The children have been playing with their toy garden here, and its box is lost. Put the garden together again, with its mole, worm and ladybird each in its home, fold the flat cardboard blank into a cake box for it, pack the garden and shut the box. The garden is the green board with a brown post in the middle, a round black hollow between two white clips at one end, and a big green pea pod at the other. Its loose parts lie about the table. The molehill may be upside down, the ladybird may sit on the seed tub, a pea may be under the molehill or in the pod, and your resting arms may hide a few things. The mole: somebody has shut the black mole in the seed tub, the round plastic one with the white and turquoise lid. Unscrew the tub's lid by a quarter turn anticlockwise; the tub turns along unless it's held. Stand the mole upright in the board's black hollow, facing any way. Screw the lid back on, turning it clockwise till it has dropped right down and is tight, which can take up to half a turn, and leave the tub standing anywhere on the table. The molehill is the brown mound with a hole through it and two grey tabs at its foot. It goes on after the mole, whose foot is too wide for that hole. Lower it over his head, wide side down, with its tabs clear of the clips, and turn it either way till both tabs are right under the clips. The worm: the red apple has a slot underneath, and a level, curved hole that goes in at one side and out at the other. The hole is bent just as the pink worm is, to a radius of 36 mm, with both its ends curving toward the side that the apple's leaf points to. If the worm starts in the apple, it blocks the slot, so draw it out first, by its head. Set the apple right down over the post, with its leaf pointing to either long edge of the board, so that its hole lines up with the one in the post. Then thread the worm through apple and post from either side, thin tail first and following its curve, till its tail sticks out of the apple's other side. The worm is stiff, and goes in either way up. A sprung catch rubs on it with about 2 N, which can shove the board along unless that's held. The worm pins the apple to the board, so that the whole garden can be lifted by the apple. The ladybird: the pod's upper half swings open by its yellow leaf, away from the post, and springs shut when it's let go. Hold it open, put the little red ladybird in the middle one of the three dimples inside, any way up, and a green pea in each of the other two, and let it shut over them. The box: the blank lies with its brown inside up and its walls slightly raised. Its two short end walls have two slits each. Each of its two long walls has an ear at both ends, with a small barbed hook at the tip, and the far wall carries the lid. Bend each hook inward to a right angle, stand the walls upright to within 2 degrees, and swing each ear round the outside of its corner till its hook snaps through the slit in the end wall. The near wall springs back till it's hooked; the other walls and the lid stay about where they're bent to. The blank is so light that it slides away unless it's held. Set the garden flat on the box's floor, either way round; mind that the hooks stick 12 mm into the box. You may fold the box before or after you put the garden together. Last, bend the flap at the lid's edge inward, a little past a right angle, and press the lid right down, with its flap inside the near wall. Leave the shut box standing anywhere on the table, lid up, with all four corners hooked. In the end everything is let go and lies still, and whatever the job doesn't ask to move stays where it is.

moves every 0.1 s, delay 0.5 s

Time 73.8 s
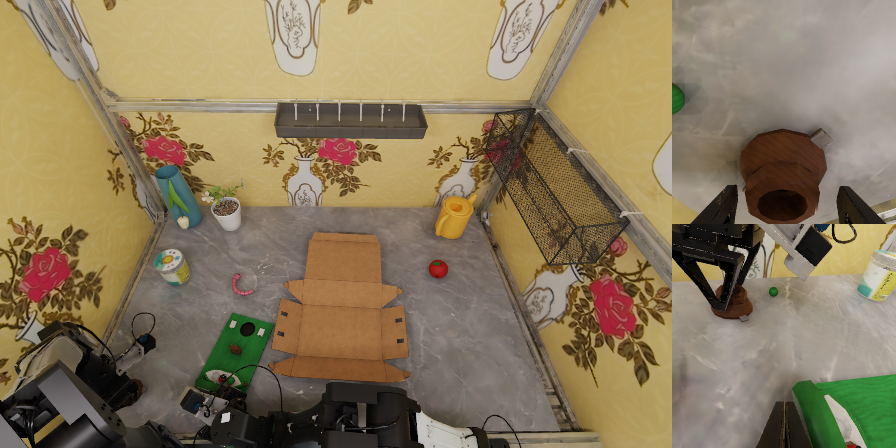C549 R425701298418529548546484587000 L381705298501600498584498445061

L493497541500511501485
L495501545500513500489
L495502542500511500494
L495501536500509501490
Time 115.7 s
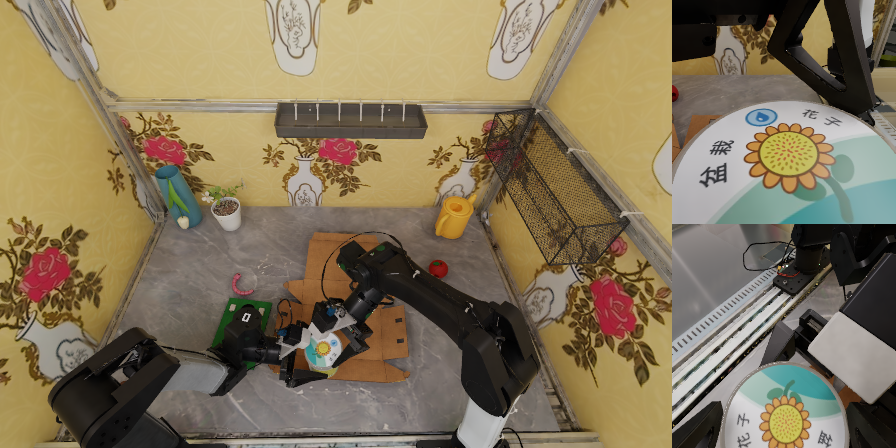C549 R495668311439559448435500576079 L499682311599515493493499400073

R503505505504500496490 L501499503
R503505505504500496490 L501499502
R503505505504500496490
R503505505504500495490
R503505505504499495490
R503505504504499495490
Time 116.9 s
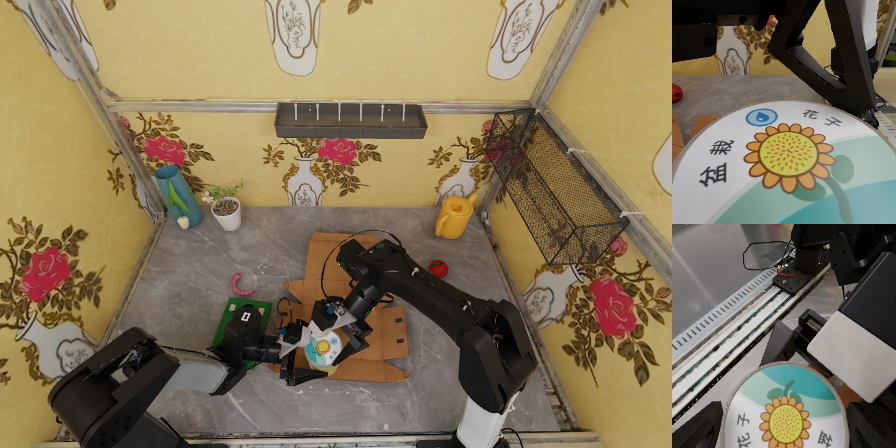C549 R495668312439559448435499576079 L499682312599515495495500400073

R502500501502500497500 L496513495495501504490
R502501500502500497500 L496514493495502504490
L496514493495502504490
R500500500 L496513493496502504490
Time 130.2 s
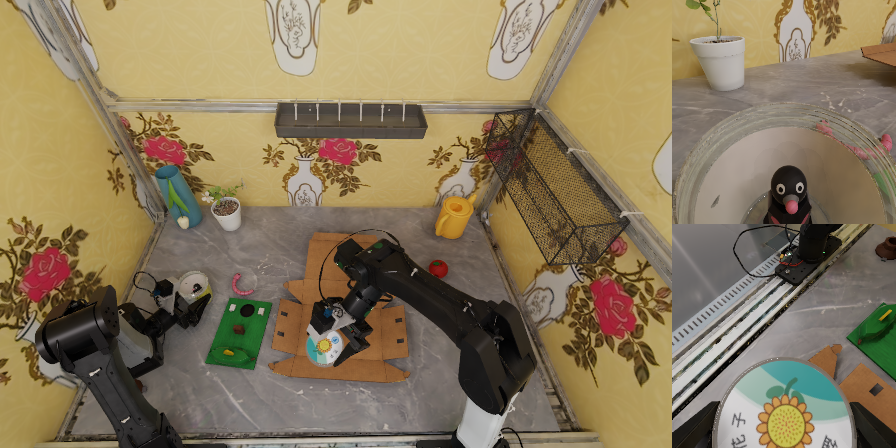C549 R496669312442564449434500575080 L407702365551514585586501449073

L501502499
L501502499
L500501492498502499500
L499500486498503499500
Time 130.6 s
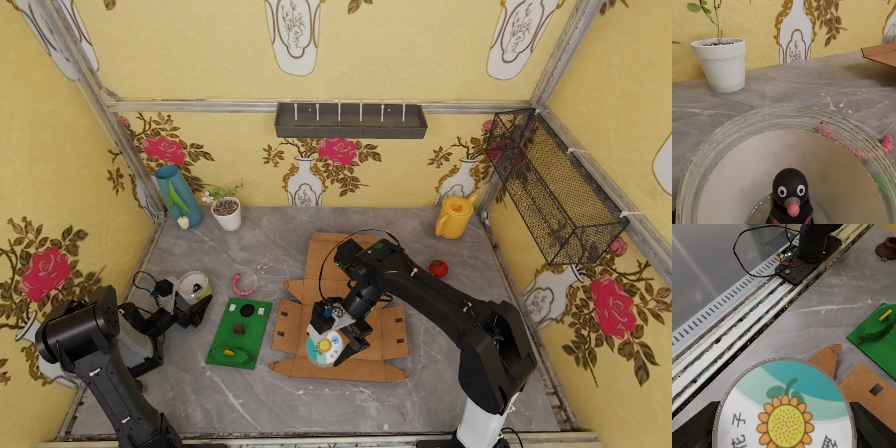C549 R496669312442564449434500575080 L406702366550514585586502449087

L494497477498503499500
L493492472499504500500
L492486470500505500500
L493485470501506500500
L497494472493504499500
L502504474485502498500
L508499479480502501496
L510495482478502503500
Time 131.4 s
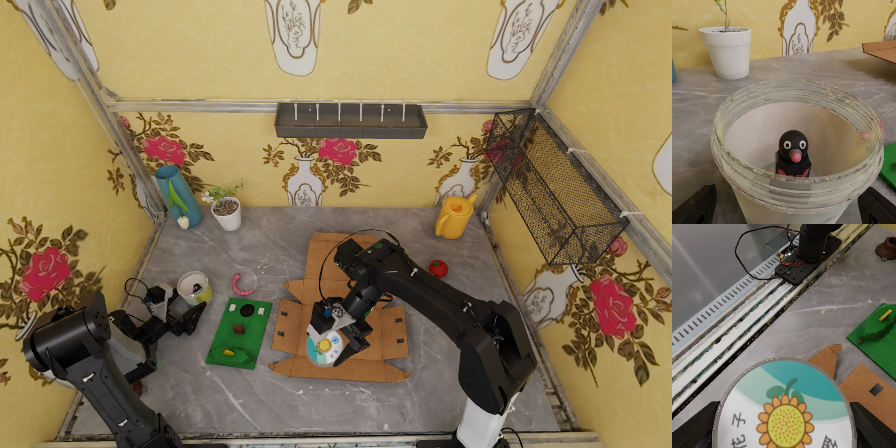C549 R496669312442564449434500575080 L401702359549516586587499451087

L506489486476502507493
L506487486474501508495
L506487486472500509492
L509487485471500510495
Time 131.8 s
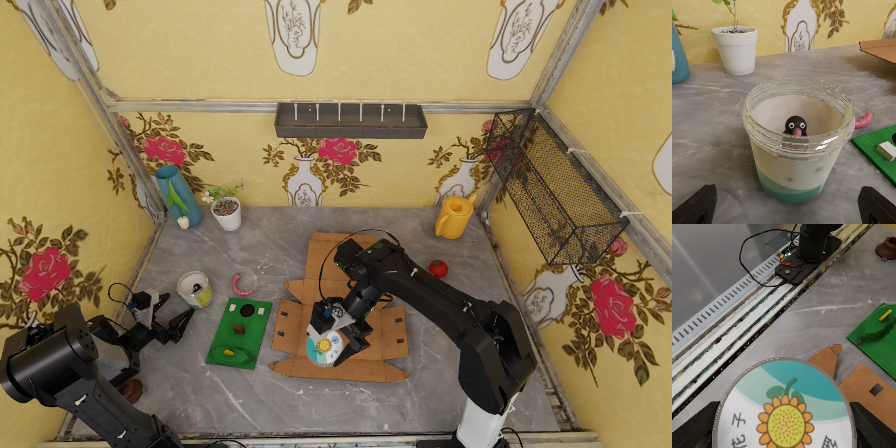C549 R496669312442564449434500575080 L399699352549523584587496451086

L508487487470500511491
L507487488471500512493
L507488490471499512487
L508490490472499513491
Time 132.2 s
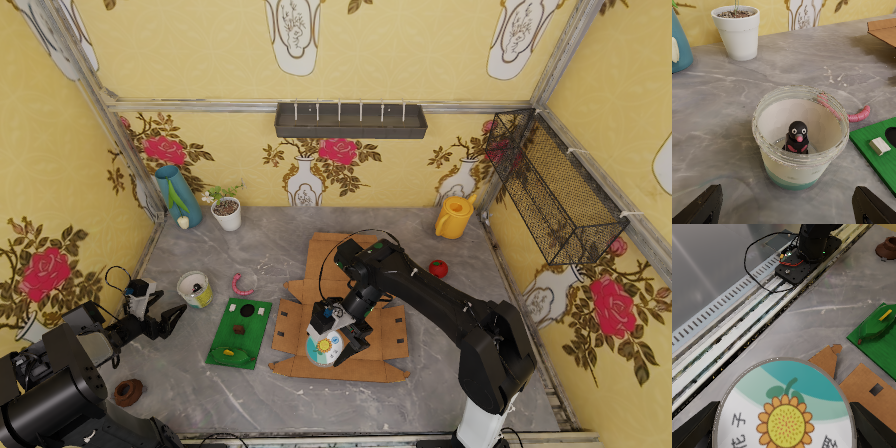C549 R496669312442564449434500575080 L396691352544542579588498453078

L509492492472498513485
L508494493472497513490
L508499495471496512484
L508502495470496512489
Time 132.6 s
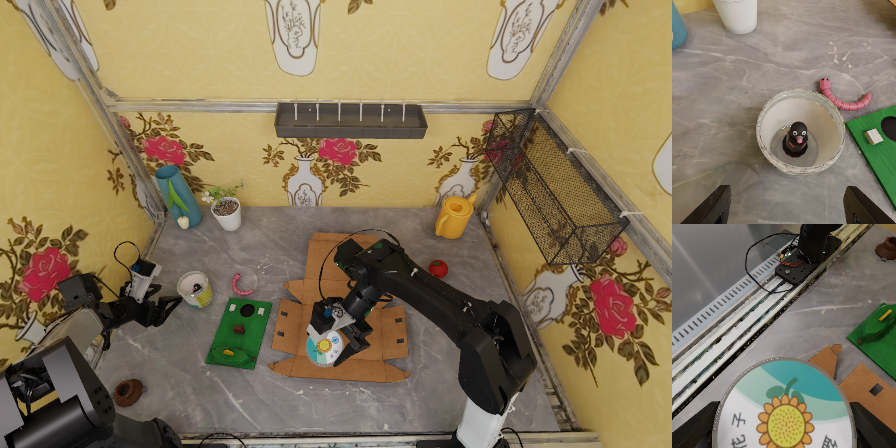C549 R496669312442564449434500575080 L397685353536565566589498454065

L509502495470496512484
L509500495471496512489
L509501494472497513489
L508502494472497513494
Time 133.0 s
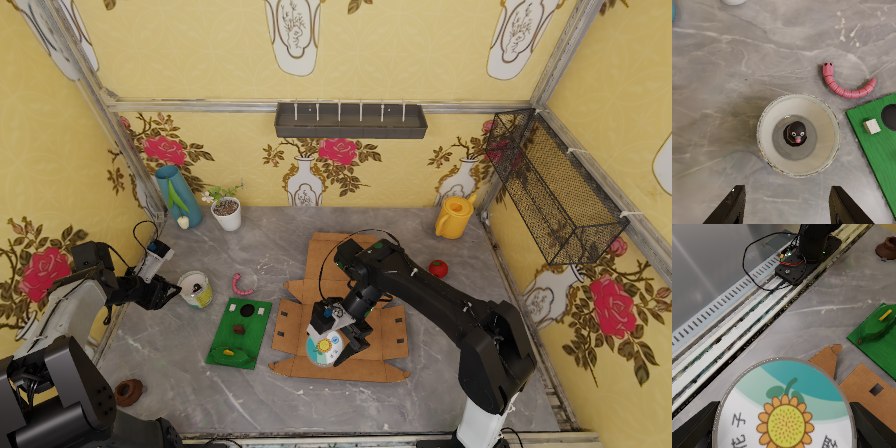C549 R496669312442564449434500575080 L399680356525583550589501454046

L505503489478497509500
L503505487481497508500
L502505485483498507500
L504503490485499507500
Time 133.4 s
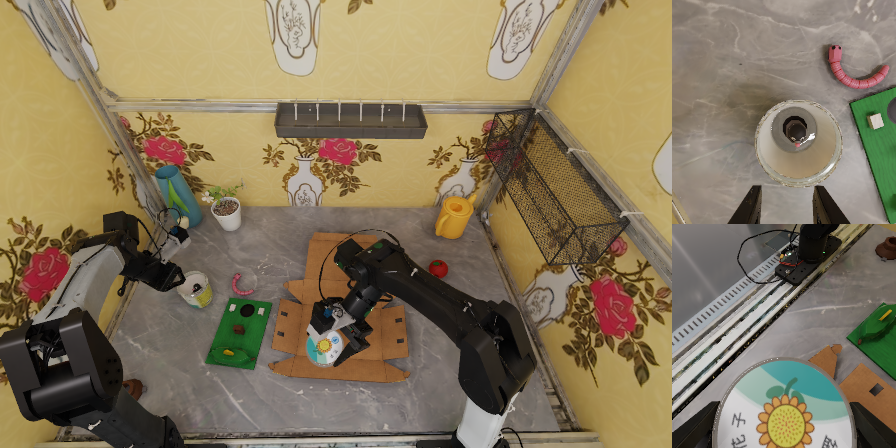C549 R496669312442564449434500575080 L402680362514595529589501454028

L506503494487500506500
L506502492488500505500
L504501493491500503500
L504500494493500502500
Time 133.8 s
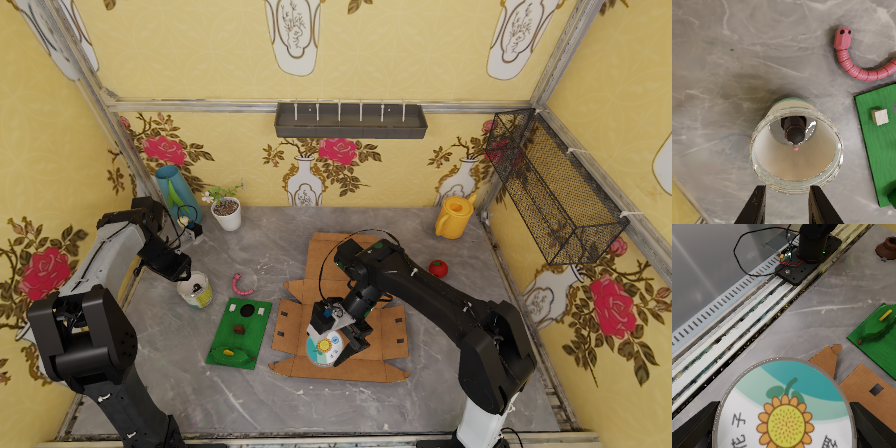C549 R496669312442564449434500575080 L402682363505599512590501456025

L505499494495501501500
L505497494496501501500
L505496493496501500500
L504496493496501500500
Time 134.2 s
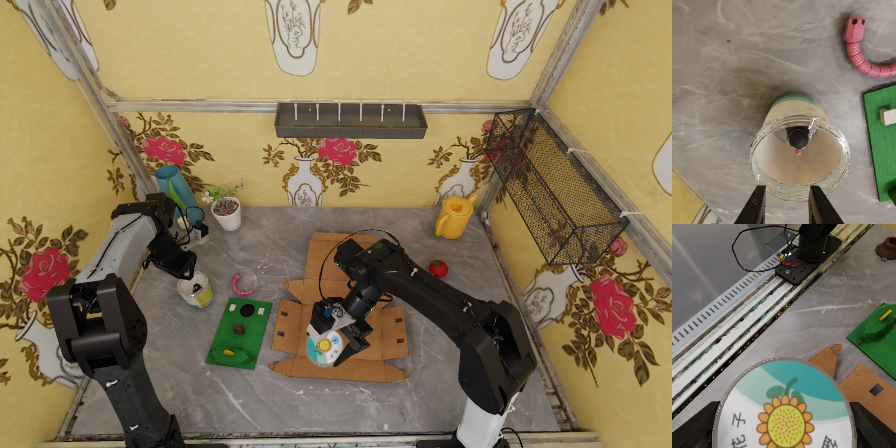C549 R496669312442564449434500575080 L404684365501600505590502456025

L504497493496501500500
L504497492496501500500
L504498493496500500500
L503498495
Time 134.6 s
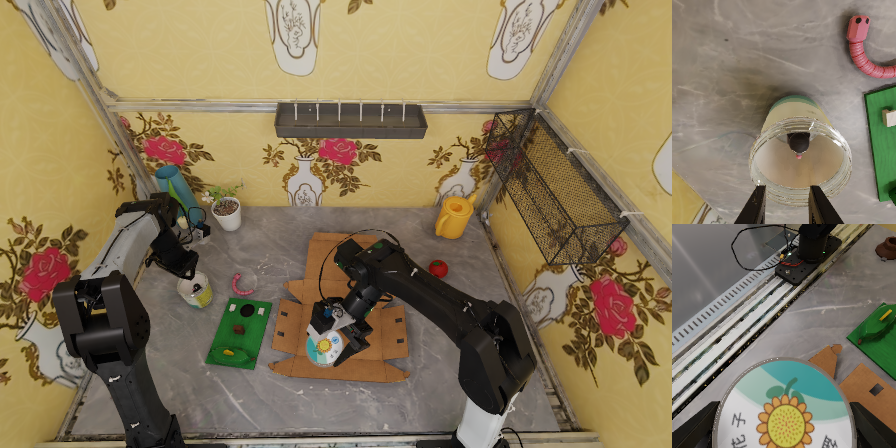C549 R496669312442564449434500575080 L404685365500600504590502456025

L501499497
L500500498
hold
hold
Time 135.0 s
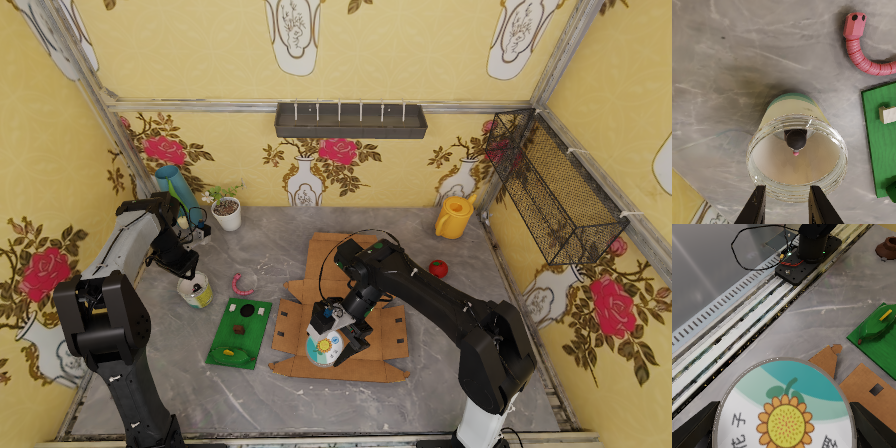C549 R496669312442564449434500575080 L405684364500600502589501455025

hold
hold
L500504505503503500500
L500508509505505500500
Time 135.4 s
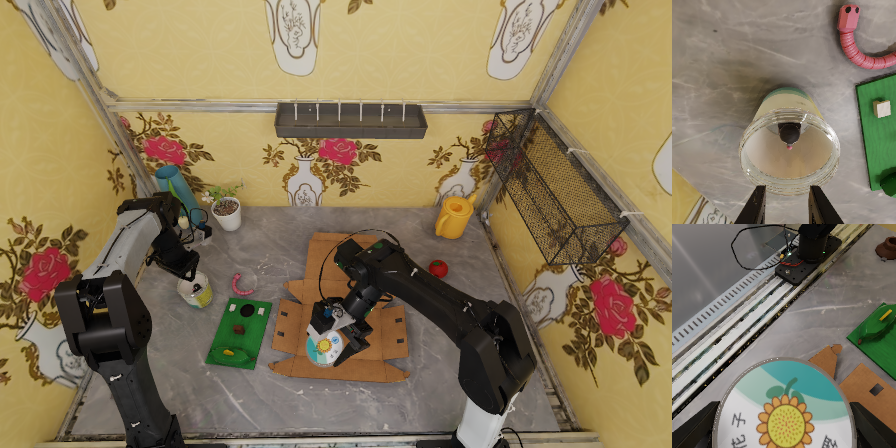C549 R496669312442564449434500575080 L405684363500600500590500455025

L500515508506507499500
L501520505505509499500
L501521503505510499500
L501517504507510498500
L501513503507508498500
L502509502506505498500
L503504504506504498500
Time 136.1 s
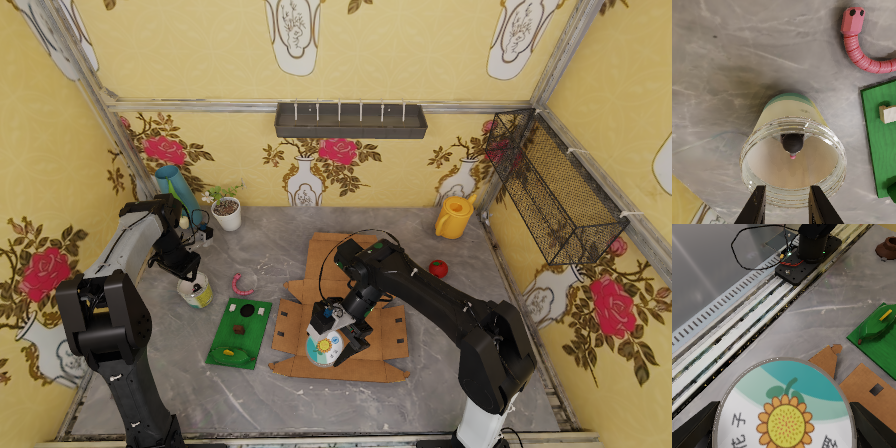C549 R496669312442564449434500575080 L405689364500600501588501452025

L502502504506503498500
L502501504505502498500
L503502502504502498500
L503501501504502498500
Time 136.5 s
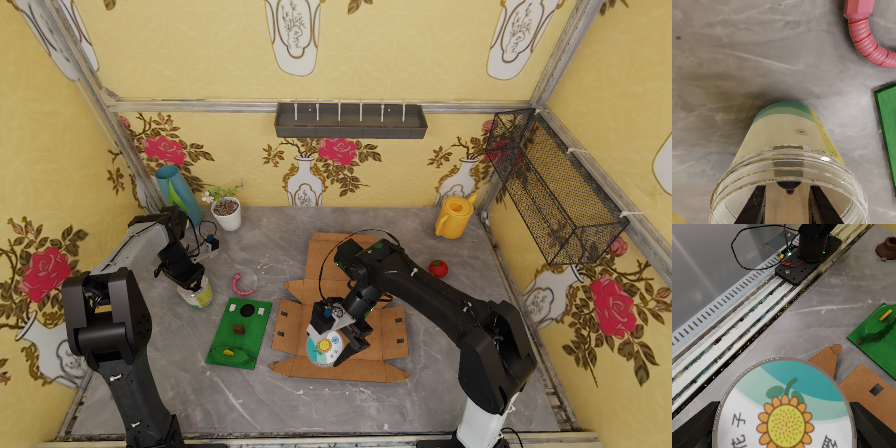C549 R496669312442564449434500575080 L405697363500600500584500446025

L503502499503501498500
L503500499503501498500
L502499499502501498500
L502499498502501498500
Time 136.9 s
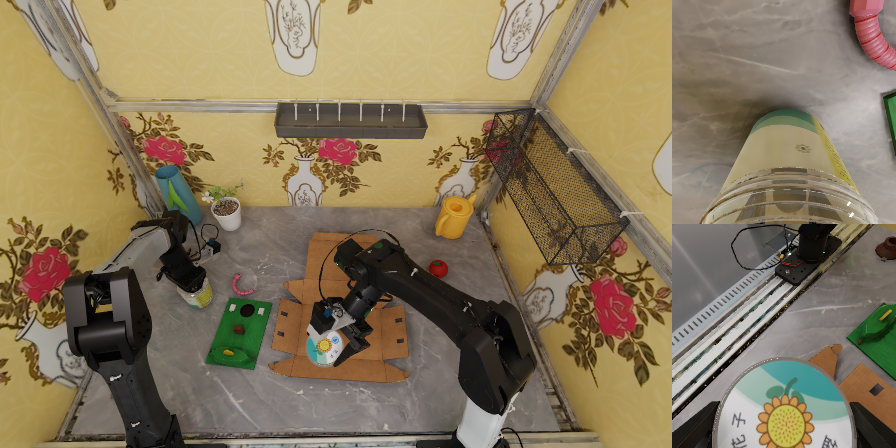C549 R496669312442564449434500575080 L405699363500600502584501446025

L502499498502501498500
L502499499502501498495
L502499498502501498495
L503498499502501498492
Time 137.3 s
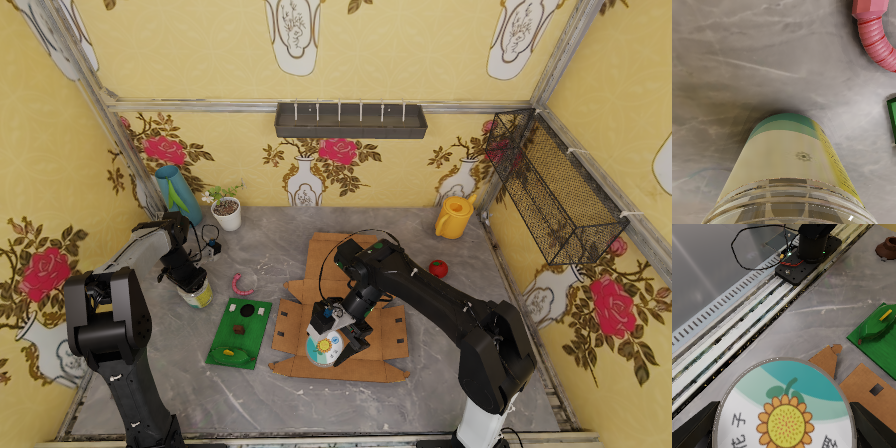C549 R496669312442564449434500575080 L405700363500600502584501446025

L503498499501501498495
L503498500501501498495
L502498499500501499506
L501498499
hold
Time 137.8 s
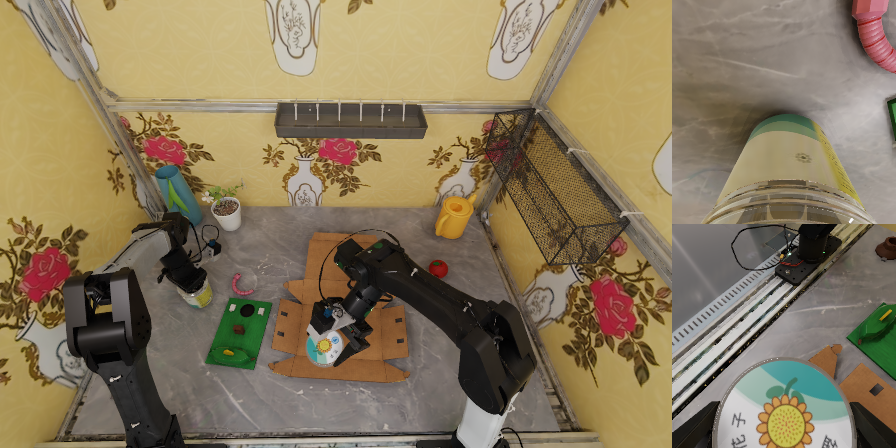C549 R496669312442564449434500575080 L405700363500600503584502445023

hold
L500494499
L500490497499500500500
L499484497
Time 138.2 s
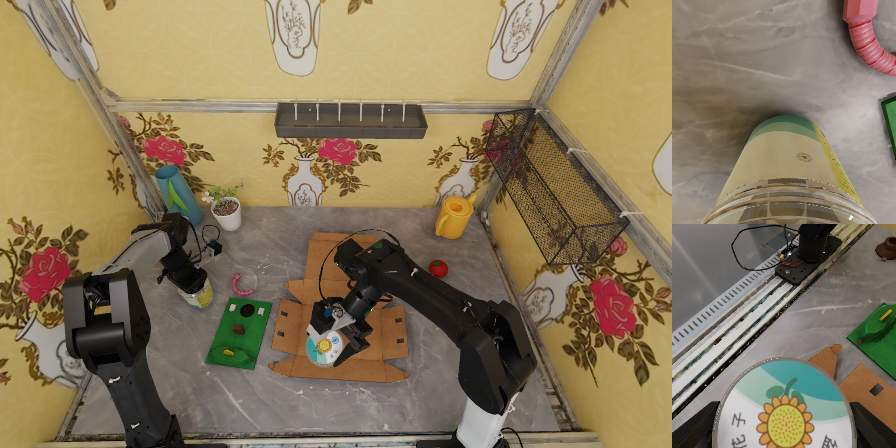C549 R496669312442564449434500575080 L406700363502600504583501444023

L498478498
L497478502502500501500
L497481504503500501500
L497487503
L496491504
L496493504
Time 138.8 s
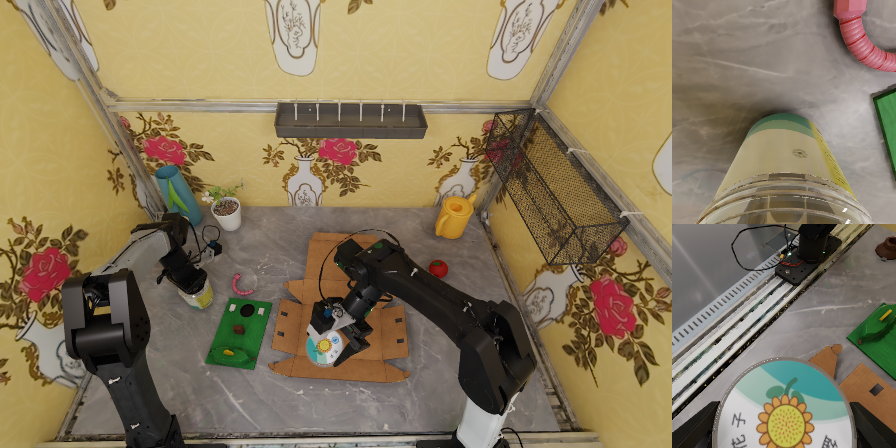C549 R496669312442564449434500575080 L407699362503600502583499444023

L496493505
L496493505
L496493505
L496495504
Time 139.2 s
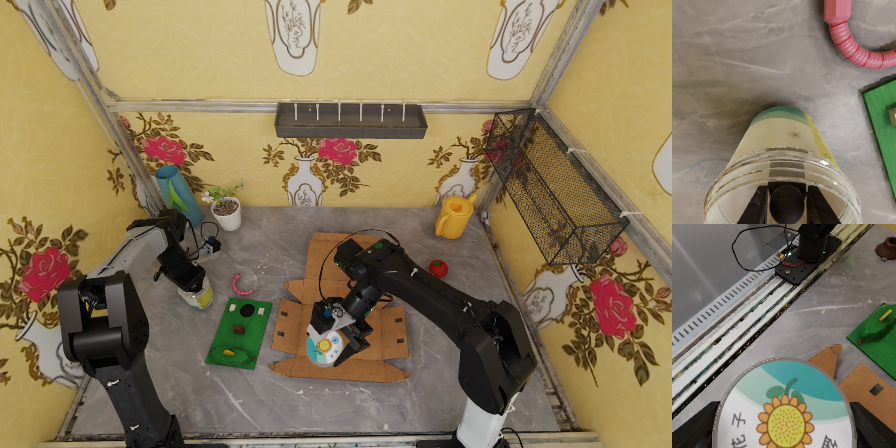C549 R496669312442564449434500575080 L407696362503600503583499444023

L497498501
L497500499
hold
hold
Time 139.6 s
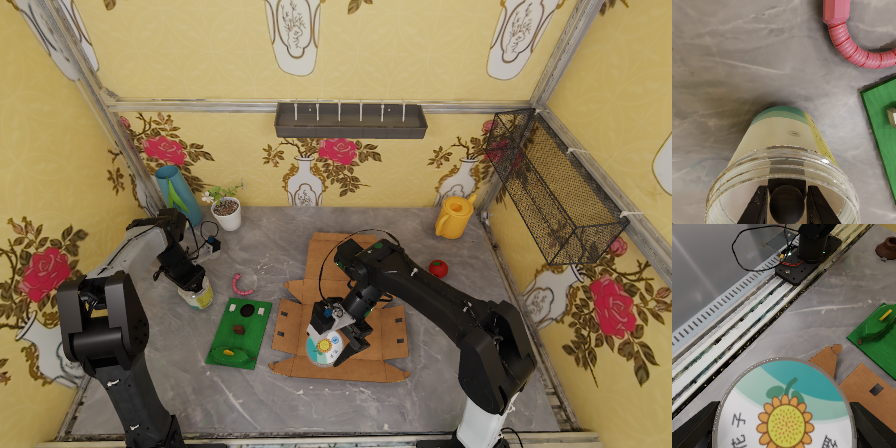C549 R496669312442564449434500575080 L407695363503600504583500444023

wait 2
L499502502
L499505504501500501500
L499509504
L500513503
L500516501
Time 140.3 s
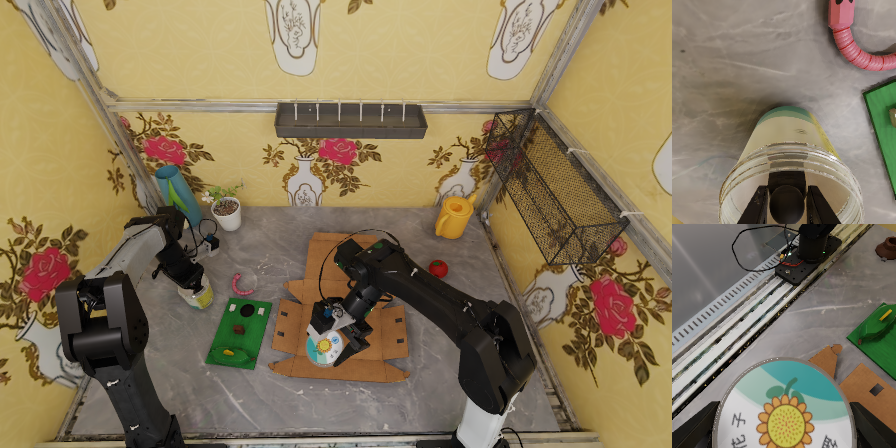C549 R496669312442564449434500575080 L406694363503600504583500444023

L501519498
L501518498
L501516498
L501513499499500500500
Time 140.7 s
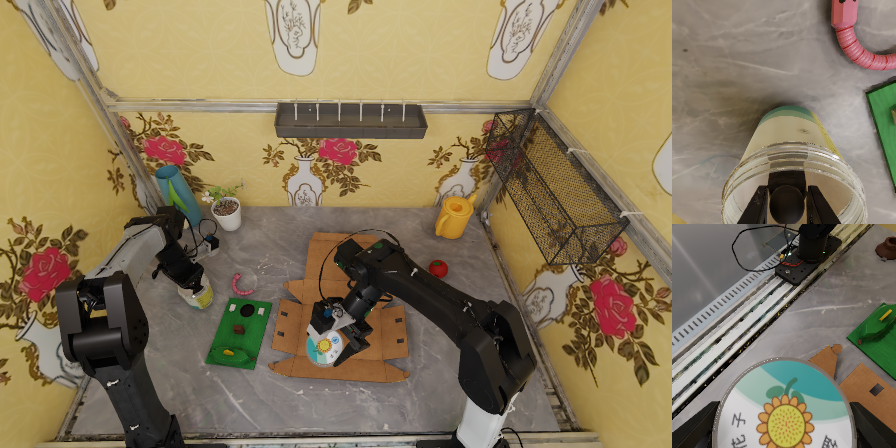C549 R496669312442564449434500575080 L406694364502600506583502444023

L501511499
L501509498498500500514
L501509498
L501509498498500499496
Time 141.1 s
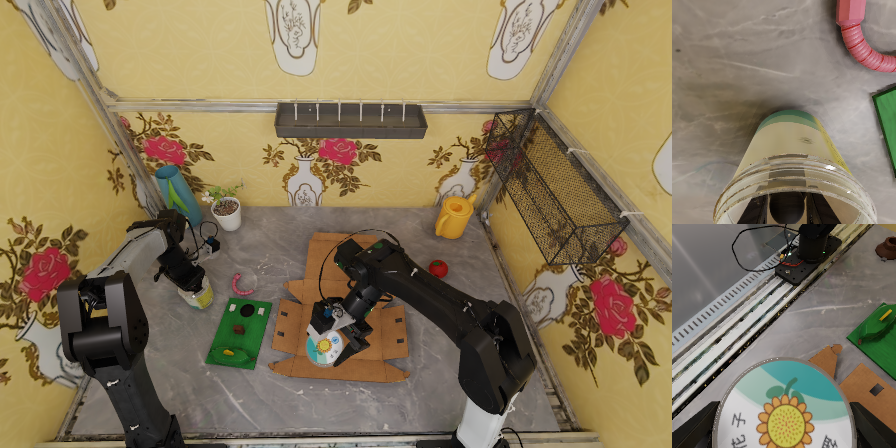C549 R496669312442564449434500575080 L406697363502600505583502444023

L501509498498500499492
L501509498498500499495
L501508498
L501506499
